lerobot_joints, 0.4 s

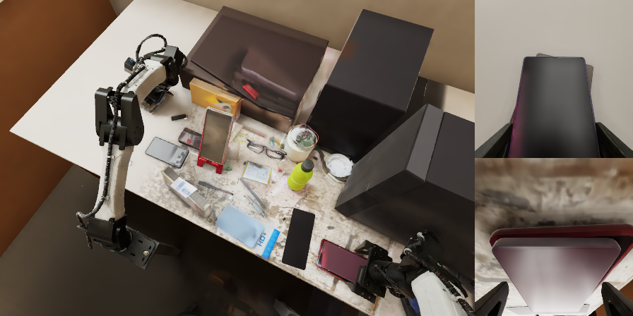R joints -19 90 45 -50 -14 72, 217 -338 25, 0 26 -97, -100 2 1, 93. L joints 12 149 128 -60 -49 -78, 487 540 45, -6 76 -64, 100 7 -1, 82. Camera 84 -32 794, 36 17 -92, 42 -91 0
{"right_j1.pos": -18.5, "right_j2.pos": 89.6, "right_j3.pos": 45.1, "right_j4.pos": -50.4, "right_j5.pos": -14.4, "right_j6.pos": 72.3, "right_grip.pos": 99, "left_j1.pos": 11.8, "left_j2.pos": 149.5, "left_j3.pos": 127.8, "left_j4.pos": -60.0, "left_j5.pos": -49.1, "left_j6.pos": -78.1, "left_grip.pos": 87}

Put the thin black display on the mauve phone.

{"right_j1.pos": -18.7, "right_j2.pos": 85.0, "right_j3.pos": 51.2, "right_j4.pos": -60.6, "right_j5.pos": -13.5, "right_j6.pos": 67.8, "right_grip.pos": 100, "left_j1.pos": 10.1, "left_j2.pos": 134.3, "left_j3.pos": 108.8, "left_j4.pos": -50.5, "left_j5.pos": -48.1, "left_j6.pos": -70.4, "left_grip.pos": 43}
